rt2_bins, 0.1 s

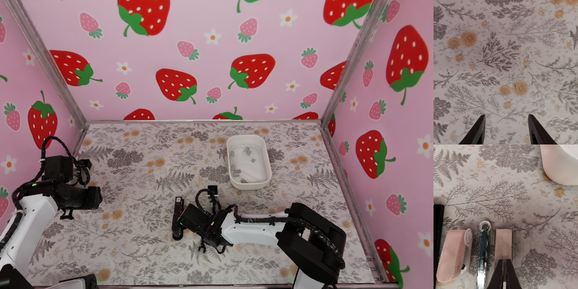R 247 -46 60, 63 0 -77, -1 -100 -1, 6. L 272 344 141, 41 0 -91, 1 -100 0, 49. Camera -121 -59 885, 64 0 -77, -1 -100 0

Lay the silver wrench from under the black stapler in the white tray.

0 121 127 126 124 142 128 163 128 128 128 128 128 128 121
